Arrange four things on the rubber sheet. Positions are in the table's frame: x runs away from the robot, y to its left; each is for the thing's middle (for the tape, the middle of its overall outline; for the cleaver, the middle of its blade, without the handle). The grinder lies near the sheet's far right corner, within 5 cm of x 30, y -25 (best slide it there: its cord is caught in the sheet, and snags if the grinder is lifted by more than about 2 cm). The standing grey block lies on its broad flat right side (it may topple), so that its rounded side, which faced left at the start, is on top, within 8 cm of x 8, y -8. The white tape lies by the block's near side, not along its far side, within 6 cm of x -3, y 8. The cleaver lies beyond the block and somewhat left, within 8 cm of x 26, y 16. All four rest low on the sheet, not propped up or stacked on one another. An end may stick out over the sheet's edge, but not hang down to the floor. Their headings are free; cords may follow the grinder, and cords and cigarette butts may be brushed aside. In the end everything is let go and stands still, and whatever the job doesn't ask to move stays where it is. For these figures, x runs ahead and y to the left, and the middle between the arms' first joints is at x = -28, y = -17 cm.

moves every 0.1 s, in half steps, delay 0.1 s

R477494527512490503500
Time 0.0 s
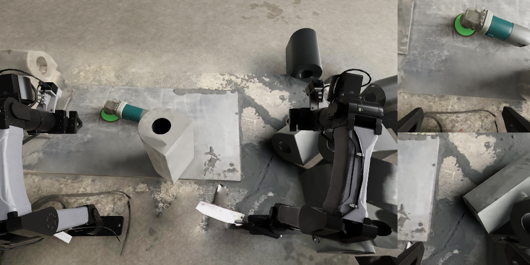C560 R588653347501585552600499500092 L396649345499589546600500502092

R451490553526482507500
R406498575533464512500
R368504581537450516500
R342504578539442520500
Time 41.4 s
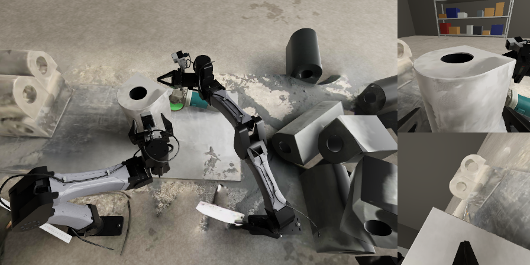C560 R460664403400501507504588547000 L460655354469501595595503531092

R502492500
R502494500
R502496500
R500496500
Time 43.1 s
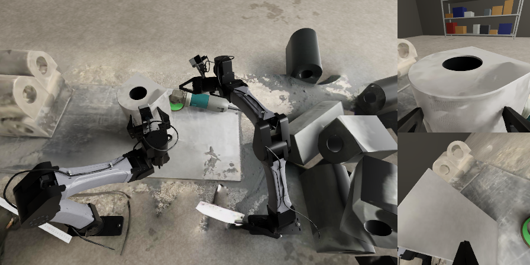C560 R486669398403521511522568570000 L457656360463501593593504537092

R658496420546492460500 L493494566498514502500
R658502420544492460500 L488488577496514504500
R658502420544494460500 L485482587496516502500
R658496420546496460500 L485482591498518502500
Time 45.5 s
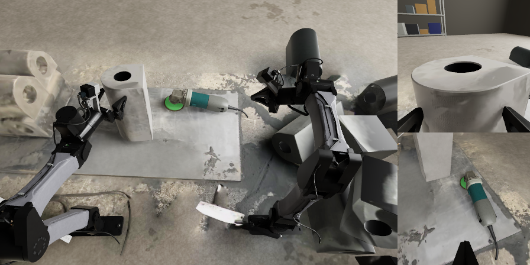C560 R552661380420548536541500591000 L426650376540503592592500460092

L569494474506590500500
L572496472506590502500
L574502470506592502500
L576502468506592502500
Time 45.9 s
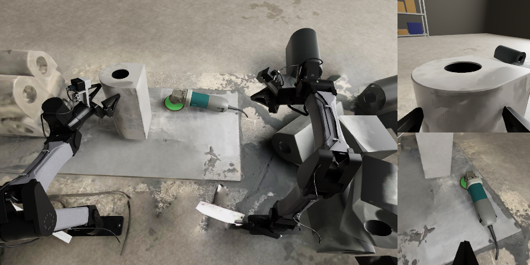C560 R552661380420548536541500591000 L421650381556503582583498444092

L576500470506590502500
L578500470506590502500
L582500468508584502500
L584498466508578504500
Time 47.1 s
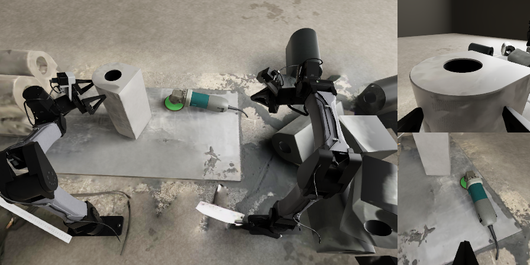C560 R552661380420548536541500591000 L409654384581501559559499419092

L530512468504518502500
L509506488502504500500
L498504494502498500500
L486504493502494500500
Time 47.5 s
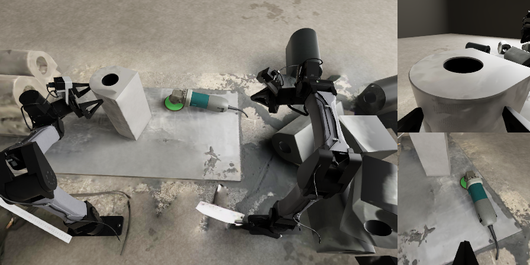C560 R552661380420548536541500591000 L408655382582501557557500418092

L486504493
L492504494
L498506492
L502506492
L502506492
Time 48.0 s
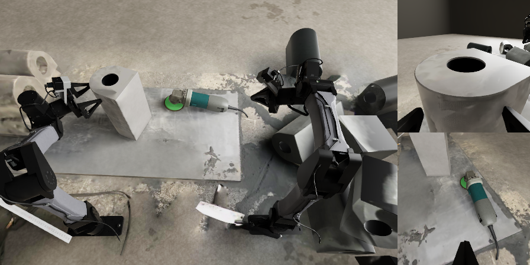C560 R552661380420548536541500591000 L406655382581500558558500419092

L502506492
L502506492
L502504494
L502498496
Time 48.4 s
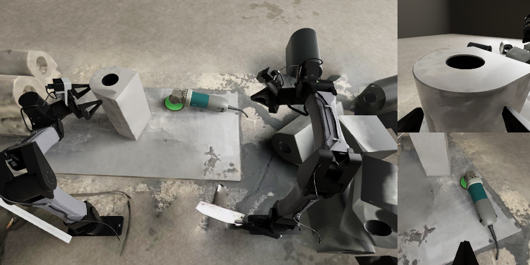C560 R552661380420548536541500591000 L406656381581500558558500419092

L500496496
L500494498
L500494498
L500494498
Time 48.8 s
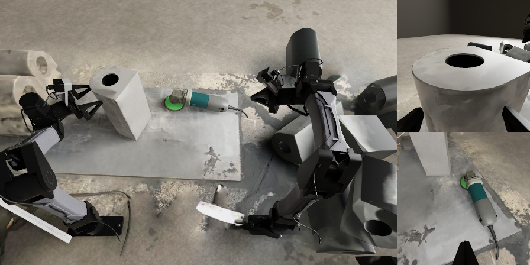C560 R552661380420548536541500591000 L406656381581500559559500419092

L500494498
L500496498
L502496498
L502496498
L500496498
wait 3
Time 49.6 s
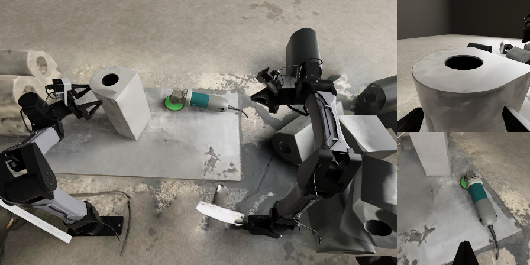C560 R552661380420548536541500591000 L407656381581500559559501419092

hold
L533502488500518502500
L563504475500534502500
L586502466502542504500
L598500461506546506500
L600498465510536509500
L604494471515528511500
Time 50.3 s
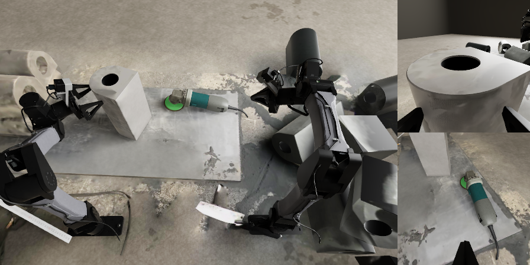C560 R552661380420548536541500591000 L408656380582500557557502418092

L612488472523520517500
L616482470529516522500
L626478467537516526500
L630476469542514530500
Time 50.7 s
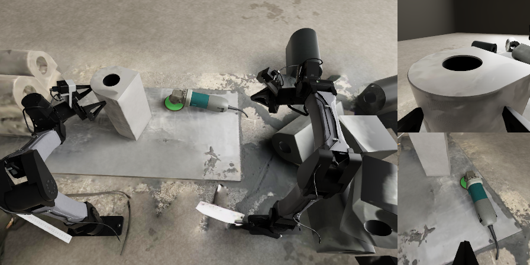C560 R552661380420548536541500591000 L411655379577502563563506423092

L630478473546512532500
L625480477548510535500
L622488474544512532500
L616494474541514528500
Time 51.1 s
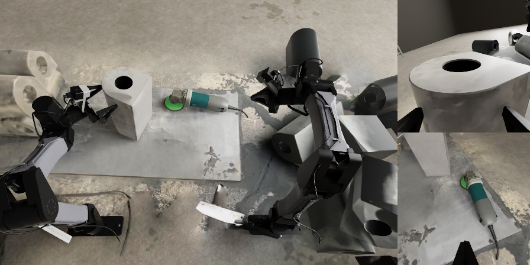C560 R552661380420548536541500591000 L424652374577502564561526425092

L603500475533516522500
L591506477523518515500
L565510483514514509500
L539510490508508504500
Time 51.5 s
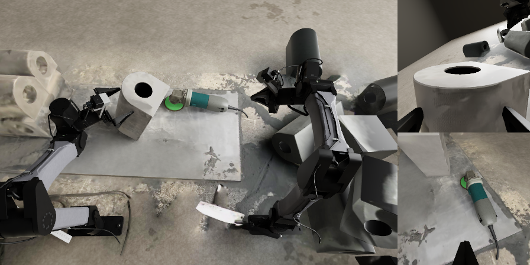C560 R552661380420548536541500591000 L440651368584501555550541423092

L518504495506504504500
L512500499508502502500
L510498499508502502500
L510498499506502502500
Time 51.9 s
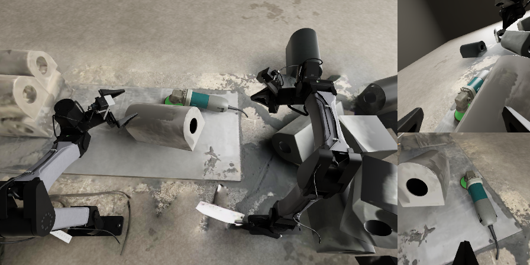C560 R552661380420548536541500591000 L442652368584501554549541423092

L510500497506504502500
L510500497506504502500
L510500497506504502500
L508500498
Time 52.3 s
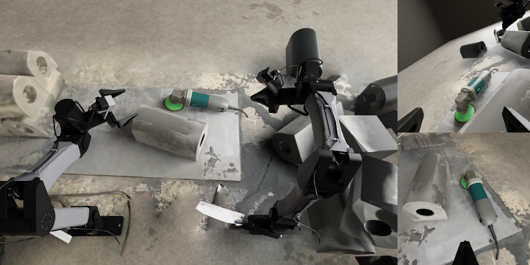C560 R552661380420548536541500591000 L442652368584501554548542423092

L504502500
hold
L500504502
L500504502
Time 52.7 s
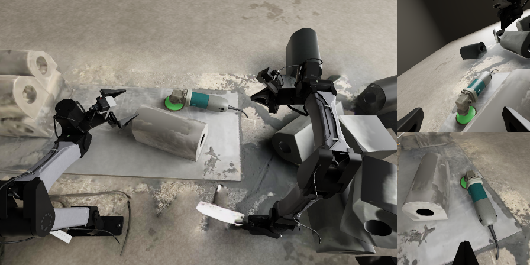C560 R552661380420548536541500591000 L443652367585500553547545424092

L500506502
L500504502
L500506502
L500504502
L500504502
L500504502
L509546488483498513500
L515586475469496526500
L537608442458500542500
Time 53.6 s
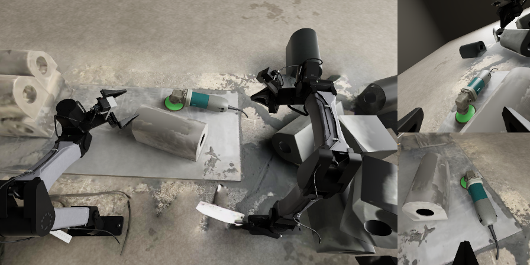C560 R552661380420548536541500591000 L444654367585504553546544423092

L551608411455502552500
L564586389463504558495
L568568385469506562495
L574548392477506559495
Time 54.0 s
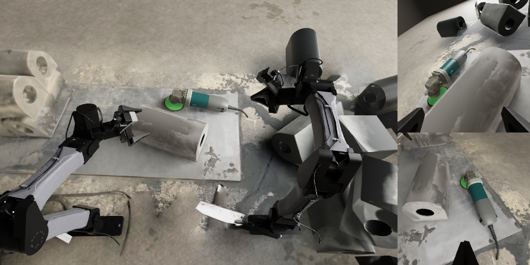C560 R552661380420548536541500591000 L456668355584532544532537413089

L575530402483506553500
L579528406486506545500
L583524410488506541500
L589532413484506535500
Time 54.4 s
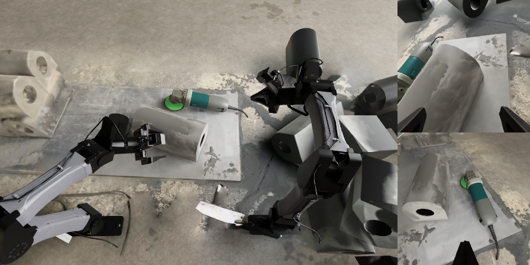C560 R552661380420548536541500591000 L474675336577556529510535407086

L595544415480506535500
L593564415478508535500
L593570413476508535500
L587576412476510533500
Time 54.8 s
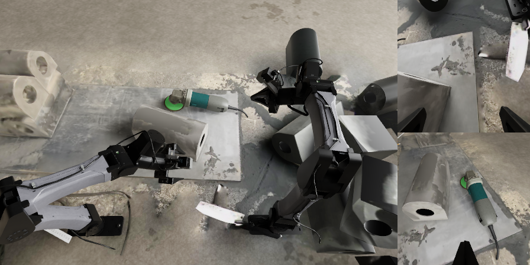C560 R552661380420548536541500591000 L492684319568572513491526404086

L585578410476510533500
L581584410478510535500
L579588408478512537500
L572576422482510533500
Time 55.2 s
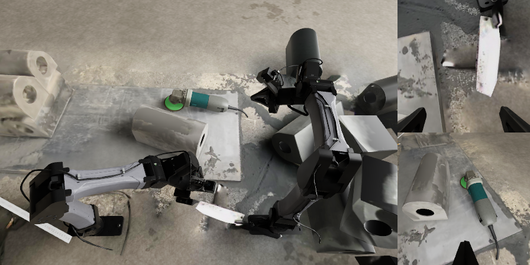C560 R552661380420548536541500591000 L508700302554584496475512404086

L562564435484510529500
L546538458491506520500
L540520472493504512500
L519504485496500506500
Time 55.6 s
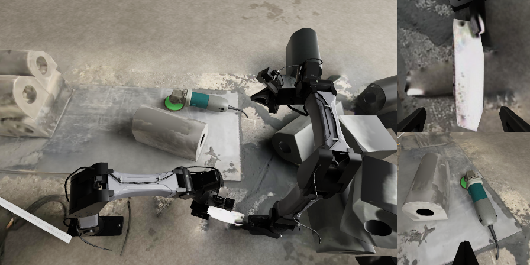C560 R552661380420548536541500591000 L519712293542590487466503406086

L509498490496498506500
L498496494496496506500
L498496494496496506500
L498496494496496506500
L498496494496496506500
